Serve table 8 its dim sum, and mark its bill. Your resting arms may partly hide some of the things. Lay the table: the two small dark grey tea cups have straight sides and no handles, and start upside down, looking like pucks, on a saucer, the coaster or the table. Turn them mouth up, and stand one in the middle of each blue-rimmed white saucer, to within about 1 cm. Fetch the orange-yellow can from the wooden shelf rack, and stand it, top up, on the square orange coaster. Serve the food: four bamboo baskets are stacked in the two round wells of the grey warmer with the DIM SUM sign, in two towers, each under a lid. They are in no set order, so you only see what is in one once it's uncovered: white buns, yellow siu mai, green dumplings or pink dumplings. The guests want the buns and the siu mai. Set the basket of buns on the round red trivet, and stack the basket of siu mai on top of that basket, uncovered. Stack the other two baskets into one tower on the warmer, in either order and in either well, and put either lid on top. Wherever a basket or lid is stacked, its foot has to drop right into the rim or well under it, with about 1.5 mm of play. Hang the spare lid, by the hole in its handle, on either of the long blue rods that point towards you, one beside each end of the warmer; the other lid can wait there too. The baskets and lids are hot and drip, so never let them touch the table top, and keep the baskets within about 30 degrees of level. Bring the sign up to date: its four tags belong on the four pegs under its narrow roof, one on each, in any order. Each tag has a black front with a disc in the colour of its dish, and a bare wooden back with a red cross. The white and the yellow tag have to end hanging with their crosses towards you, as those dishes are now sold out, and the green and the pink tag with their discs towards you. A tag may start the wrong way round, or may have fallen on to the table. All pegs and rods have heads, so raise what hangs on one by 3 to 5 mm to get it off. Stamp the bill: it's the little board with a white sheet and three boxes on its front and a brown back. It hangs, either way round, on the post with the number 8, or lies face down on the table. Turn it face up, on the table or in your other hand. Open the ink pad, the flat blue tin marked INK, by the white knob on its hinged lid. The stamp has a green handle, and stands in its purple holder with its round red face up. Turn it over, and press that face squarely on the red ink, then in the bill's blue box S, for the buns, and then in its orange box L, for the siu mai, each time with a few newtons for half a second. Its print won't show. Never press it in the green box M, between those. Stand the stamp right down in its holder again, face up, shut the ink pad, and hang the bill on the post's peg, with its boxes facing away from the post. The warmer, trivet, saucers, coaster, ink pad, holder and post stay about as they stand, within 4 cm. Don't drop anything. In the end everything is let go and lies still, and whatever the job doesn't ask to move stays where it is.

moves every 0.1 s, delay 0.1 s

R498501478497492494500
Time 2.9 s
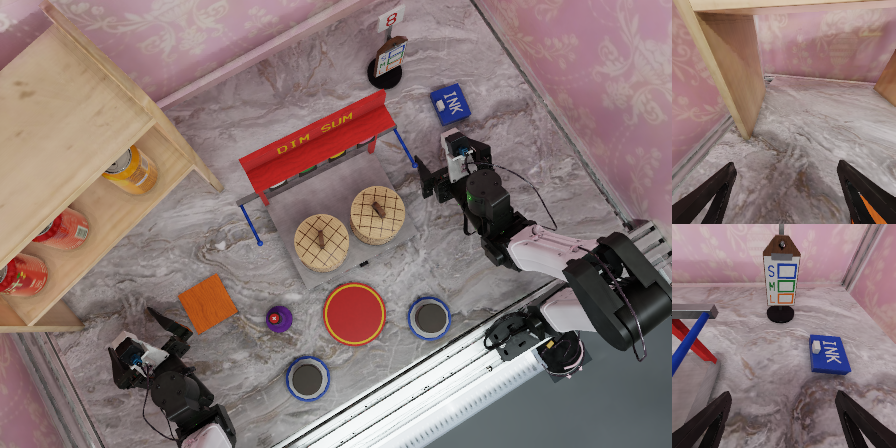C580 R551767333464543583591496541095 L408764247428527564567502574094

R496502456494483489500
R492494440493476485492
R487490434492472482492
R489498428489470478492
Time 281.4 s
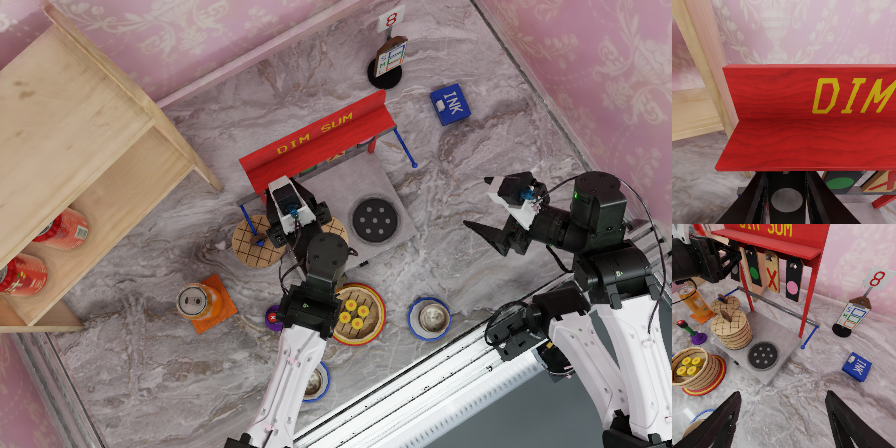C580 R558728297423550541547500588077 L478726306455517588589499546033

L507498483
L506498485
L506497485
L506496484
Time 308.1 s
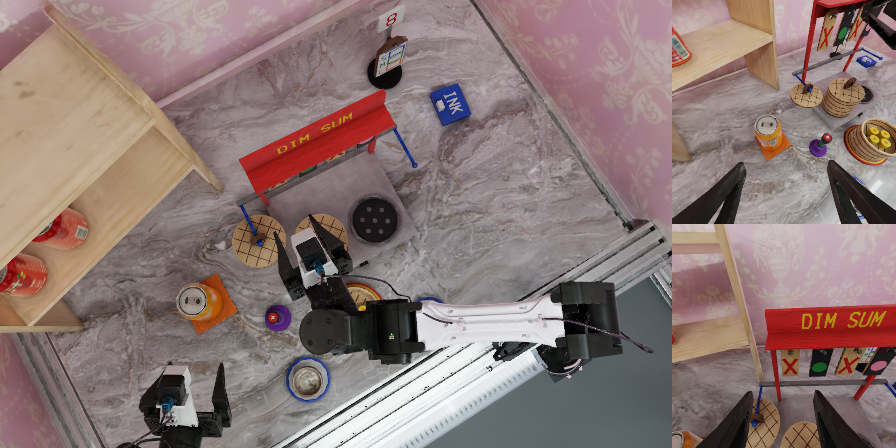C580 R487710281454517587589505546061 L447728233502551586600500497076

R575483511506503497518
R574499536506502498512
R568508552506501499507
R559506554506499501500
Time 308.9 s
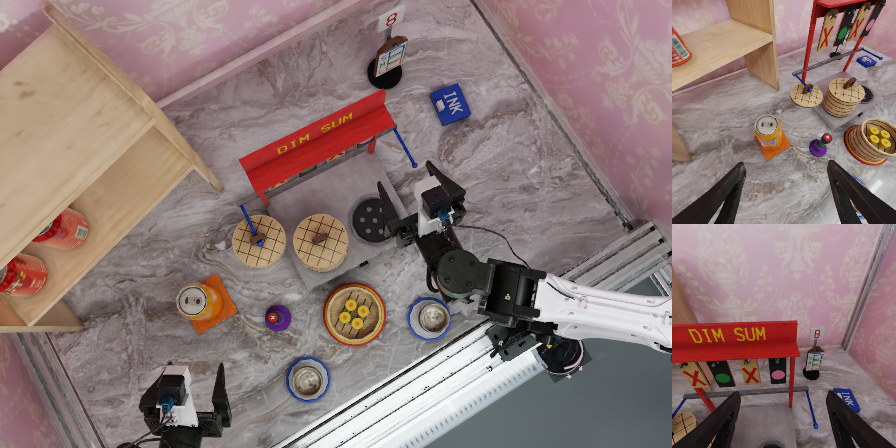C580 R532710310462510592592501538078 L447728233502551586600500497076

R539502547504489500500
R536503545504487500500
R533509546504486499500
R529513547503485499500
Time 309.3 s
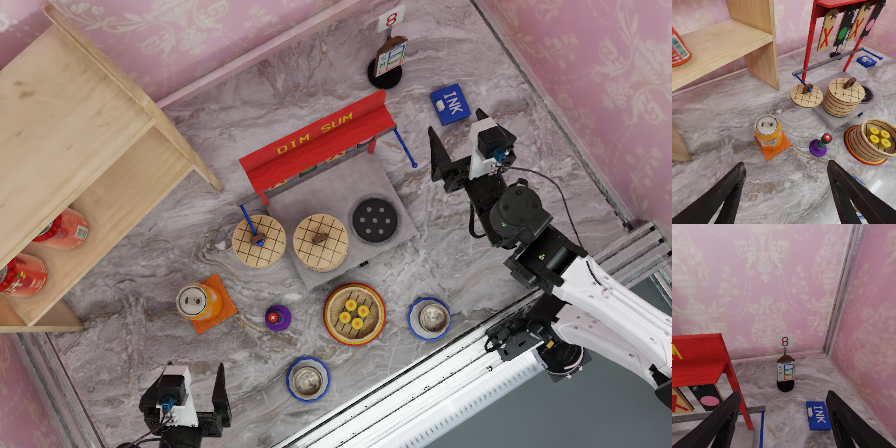C580 R554712333465510593594501535078 L447728233502551586600500497076

R523519547504485500500
R520522546505485501500
R512520546509485502500
R507515548513486503500
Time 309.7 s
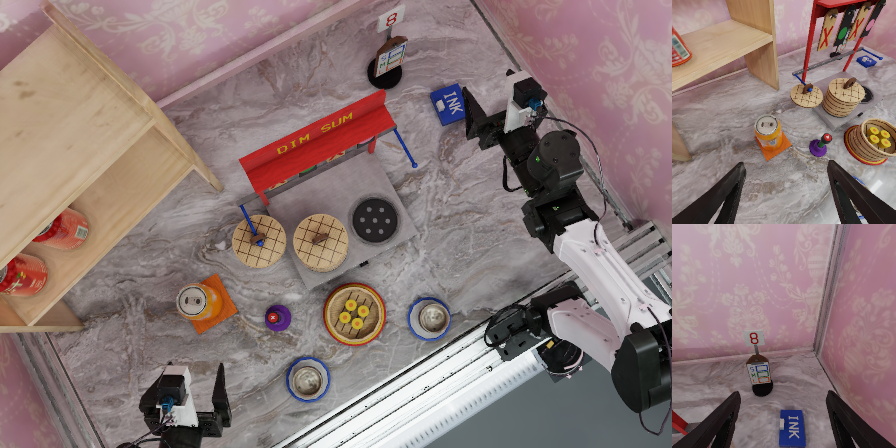C580 R565724350461513591592502539078 L447728233502551586600500497076

R484520539514488503500
R465520531516490503500
R447517518516493504500
R438516510516495505500
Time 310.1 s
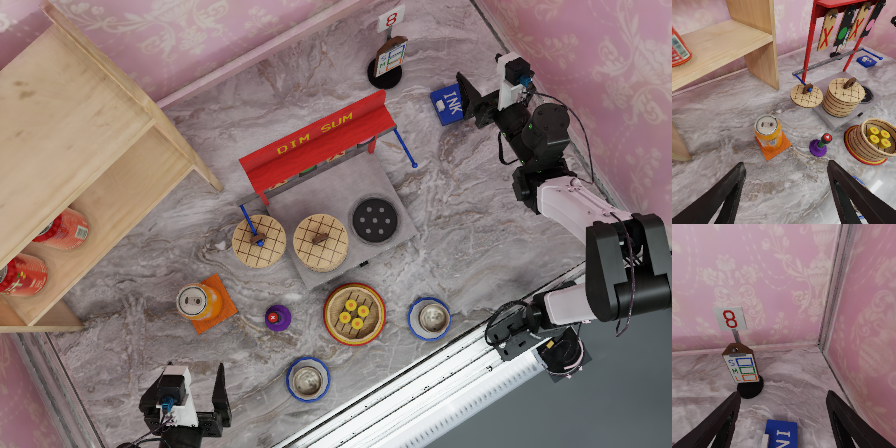C580 R559744363453513587588503547078 L447728233502551586600500497076

R439517507514499505500
R445519509513502505500
R459513511511504505500
R470505512509504504500
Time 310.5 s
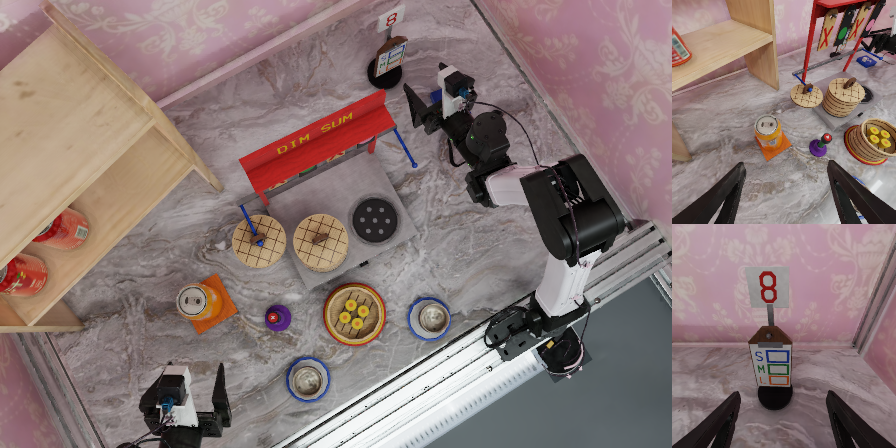C580 R538759365448509585585501552078 L447728233502551586600500497076

R484492512508504504500
R491485511507503504500
R495487510505503503500
R495492508503502502500
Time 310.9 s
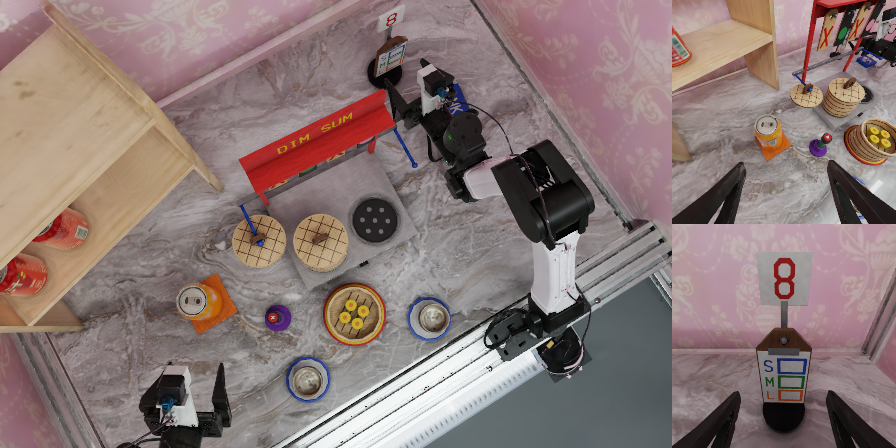C580 R534757369450502587587500550078 L447728233502551586600500497076

R496496505
R498499502
hold
hold
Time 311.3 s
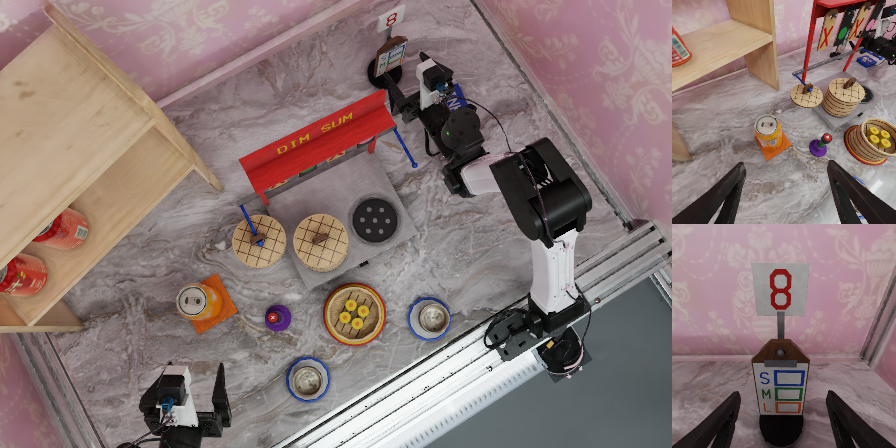C580 R534757371451501587587500549079 L447728233502551586600500497076

R499500499
R499499499
hold
R499499499
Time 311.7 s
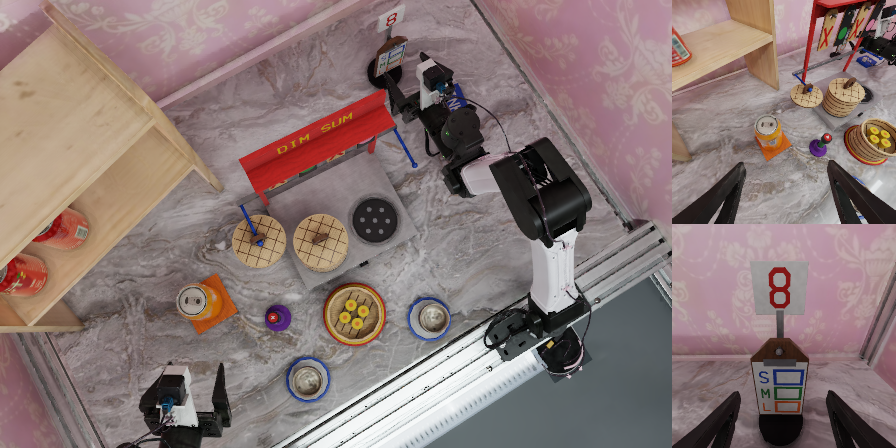C580 R534757371451501587587500549079 L447728233502551586600500497076

R498499498
R498499498
R498499498
R498499498
R498499498
R498499498
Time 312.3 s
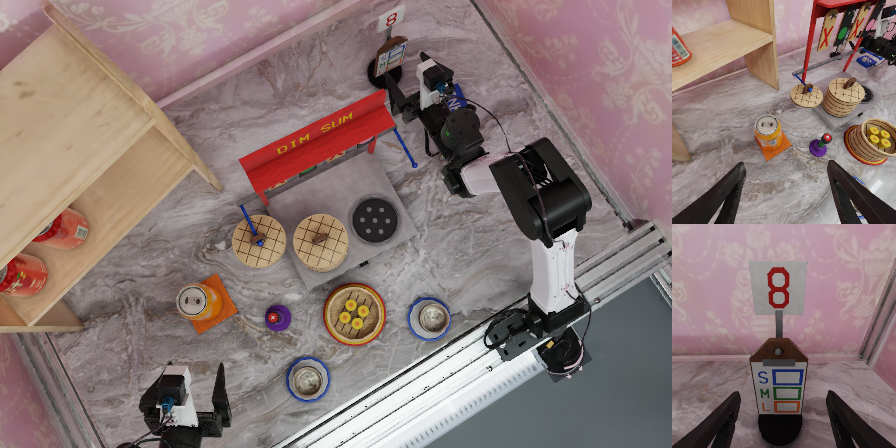C580 R534757371452501587587500548079 L447728233502551586600500497076

hold
hold
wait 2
R494499508
R489500517
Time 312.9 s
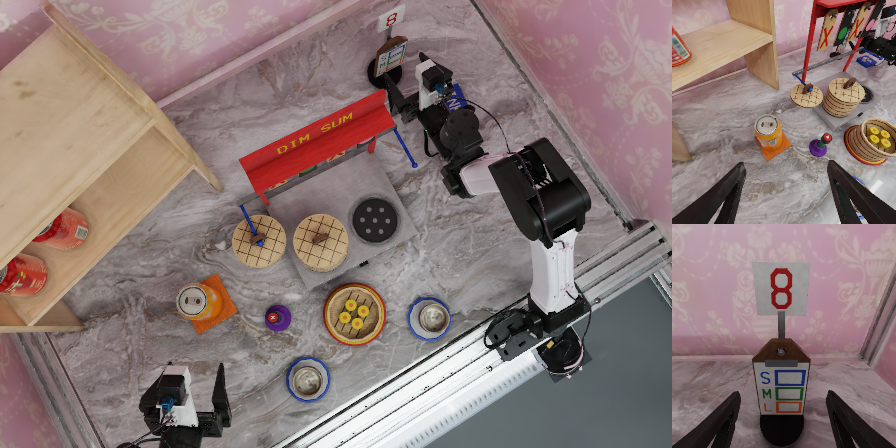C580 R533756371451501587587500549079 L447728233502551586600500497076

R484500523
R484504524
R487510520497500498500
R489514518496500498500
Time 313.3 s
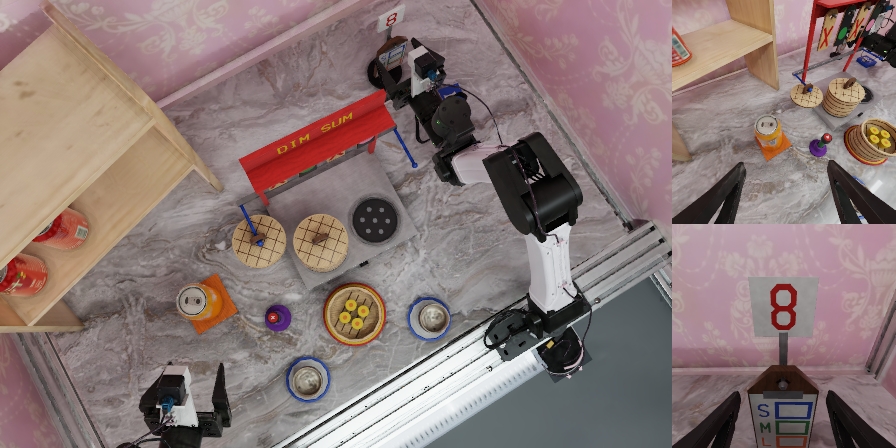C580 R528754378451496587587500549079 L447728233502551586600500497076

R491515516495500497500
R492514515495500497500
R496510507496500498500
R500508500496500498500
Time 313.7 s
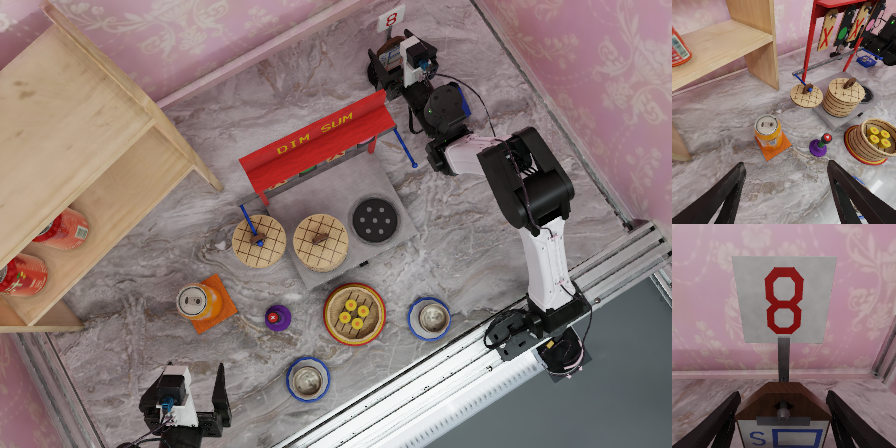C580 R526755383451497587587500549079 L447728233502551586600500497076

R503508495496500498500
R504507493495500497500
R504505494496500498500
R502500496497500498500
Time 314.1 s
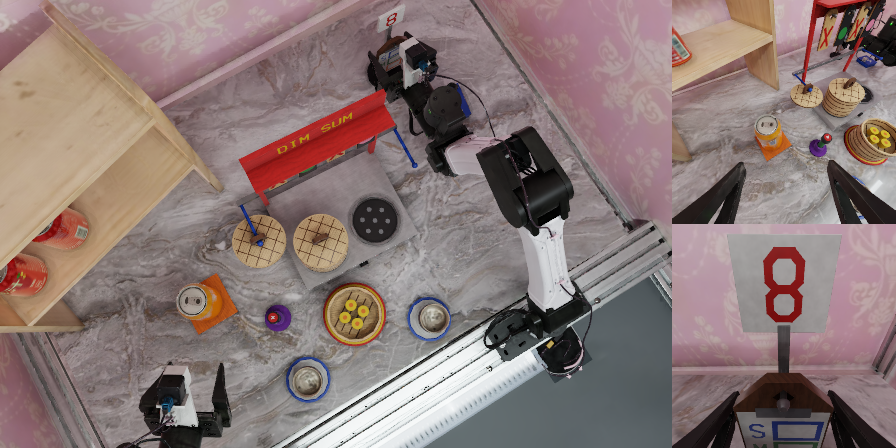C580 R527759381451501587587500549079 L447728233502551586600500497076

R501494498
R501493498
R501492498
R501492498
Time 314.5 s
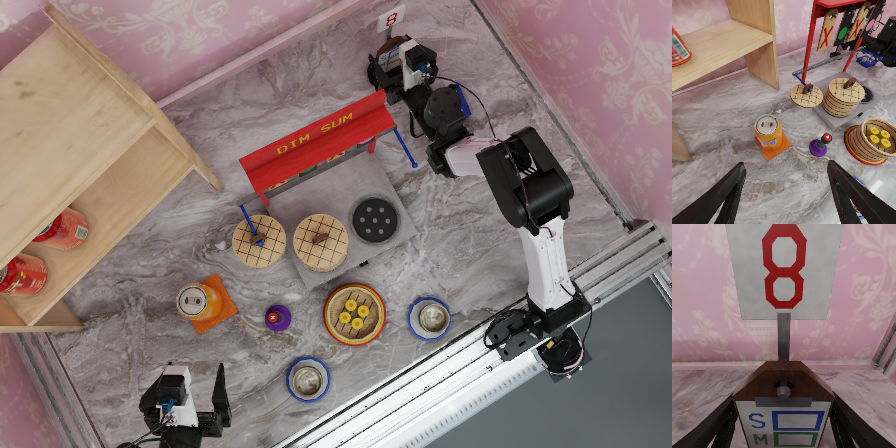C580 R527759381451502587587500549079 L447728233502551586600500497076

R501492498
R501492498
R501491498
R501492498
R501491499
R501493499
R501493499
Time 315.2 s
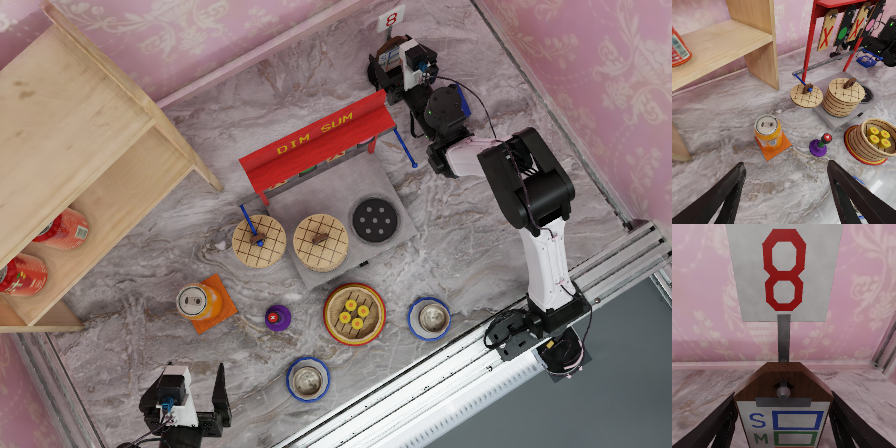C580 R527759381451502587587500549079 L447728233502551586600500497076

R500493499
R501493499
R501493499
R501493499
R501493499
R501493499
R500493500
R500495500
hold
